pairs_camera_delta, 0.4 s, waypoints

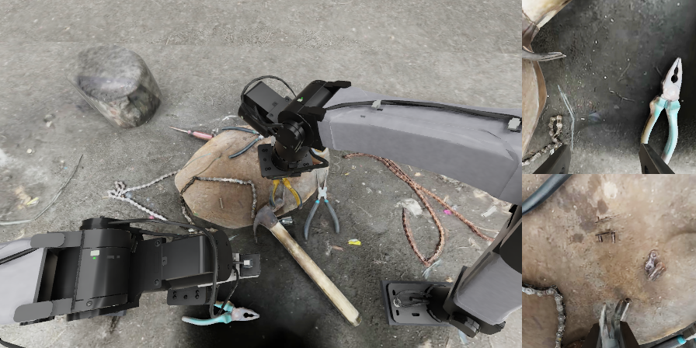R 41 -8 543, -8 27 96, 99 -12 11, 15. L -88 177 443, 29 36 89, 5 92 -39, 58. Camera 808, 0 -40 -92

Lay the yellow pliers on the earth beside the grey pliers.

R: position x=+138 y=-6 z=-44 rotation rx=+12.2 ry=-6.4 rz=+4.4 grip=-15 | L: position x=+33 y=-141 z=+49 rotation rx=-0.2 ry=-2.3 rz=-3.6 grip=+1
